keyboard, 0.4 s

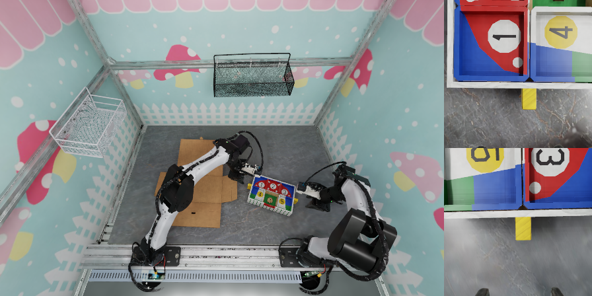R 379 802 293, -34 93 13, 35 0 94, 43. L 98 795 407, 41 90 -12, -34 3 -94, 45. Camera 881, -1 80 59, 100 1 0

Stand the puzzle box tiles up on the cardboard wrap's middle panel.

R> a13 f20 w4 L> d6 f21 s4 x1
